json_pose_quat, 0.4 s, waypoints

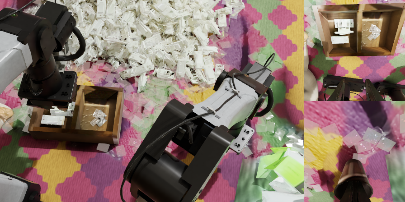R 267 -235 52, -2 0 -100, -35 -94 1, 8. L 209 119 163, -2 0 -100, 20 -98 0, 34. Camera -86 -175 870, 45 13 -88, 28 -96 0
{"right": {"position": [0.267, -0.235, 0.052], "rotation": [0.002, 0.984, -0.178, -0.009], "gripper": 0.008}, "left": {"position": [0.209, 0.119, 0.163], "rotation": [0.000, -0.995, -0.100, 0.009], "gripper": 0.034}}

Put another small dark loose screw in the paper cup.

{"right": {"position": [0.271, -0.236, 0.069], "rotation": [0.007, 0.984, -0.178, 0.024], "gripper": 0.007}, "left": {"gripper": 0.035}}
